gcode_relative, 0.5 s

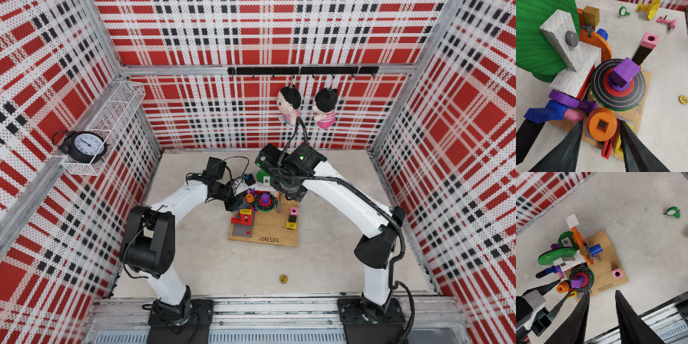R 310 -52 273, 45 -14 -88, -52 -85 -13, 36. L 350 97 144, 18 -69 -70, -97 -26 1, 52. Camera -126 56 880, 64 0 -77, -1 -100 0

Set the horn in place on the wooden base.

T1 G91 G1 X-5.0 Y-27.4 Z-12.7 A-4.0 B1.5 C5.9 S24.3
T2 G91 G1 X-6.2 Y19.9 Z23.6 A0.0 B-0.4 C0.2 S51.7
